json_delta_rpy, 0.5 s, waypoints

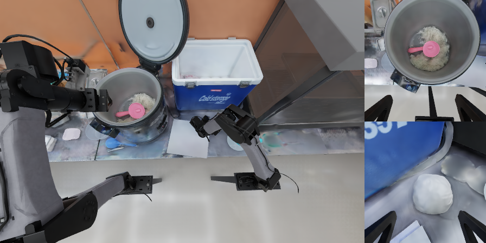R 372 -174 65, 59 -58 -56, -71 -70 -3, 91. L 278 358 494, 47 2 -88, 2 -100 -1, 92. Camera 30 67 882, 40 -2 -92, -3 -100 1

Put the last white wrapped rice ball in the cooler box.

{"right": {"position": {"x": -3.5, "y": -17.7, "z": -10.8}, "rotation": {"roll": -3.4, "pitch": -1.2, "yaw": -2.2}, "grip": 1.00}, "left": {"position": {"x": -0.1, "y": -0.1, "z": 0.2}}}
